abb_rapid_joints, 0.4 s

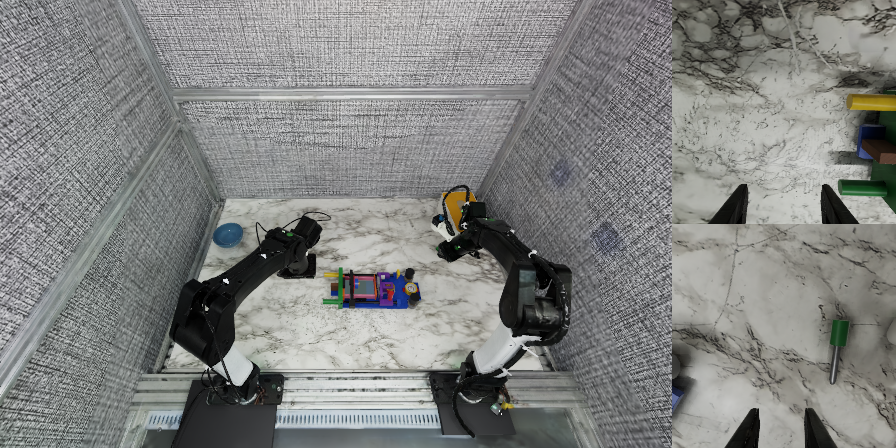R joints -6 100 73 -45 -12 -34, 388 -309 103, 33 17 -93, 50 -87 1, 28. L joints -29 92 72 -58 -7 -28, 299 165 130, 24 1 -97, 1 -100 -1, 43. Camera -138 52 897, 64 0 -77, 0 -100 -1
T_ROB_R: MoveAbsJ [-5.7,99.8,72.8,-44.5,-12.2,-34.0], vmax, fine, tool0;
T_ROB_R: g_MoveTo 28.2;
T_ROB_L: MoveAbsJ [-28.7,91.9,72.1,-57.9,-7.4,-28.5], vmax, fine, tool0;
T_ROB_L: g_MoveTo 43.4;

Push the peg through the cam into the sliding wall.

T_ROB_R: MoveAbsJ [-13.5,111.2,77.0,-39.3,-14.1,-38.9], vmax, fine, tool0;
T_ROB_R: g_MoveTo 27.2;
T_ROB_L: g_MoveTo 44.3;
